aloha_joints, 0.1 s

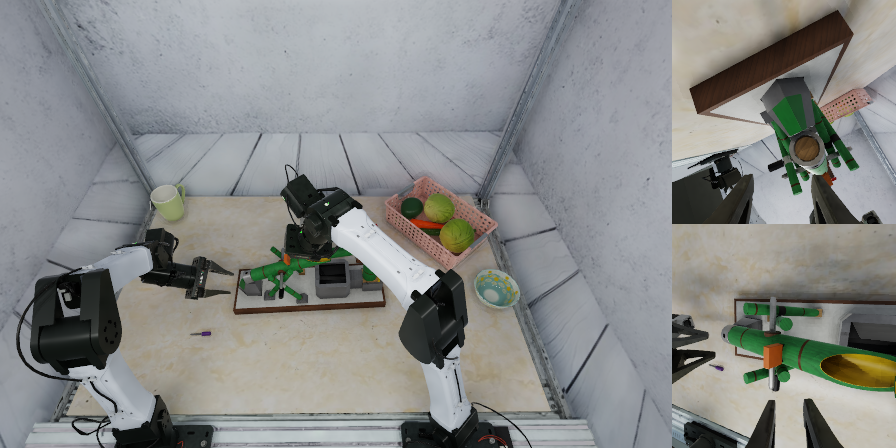R joints 41 115 117 -67 -5 40, 354 20 213, 26 35 -90, 9 -94 -34, 20. L joints 9 104 65 -46 55 -65, 342 214 102, 16 -81 -57, 90 -11 42, 43. Camera -127 -64 881, 65 0 -76, -1 -100 0
[0.148, 1.821, 1.134, -0.807, 0.963, -1.132, 0.47, 0.719, 2.013, 2.051, -1.165, -0.095, 0.690, 0.21]

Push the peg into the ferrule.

[0.128, 1.789, 1.159, -0.876, 0.849, -0.883, 0.46, 0.719, 2.011, 2.049, -1.165, -0.094, 0.690, 0.22]
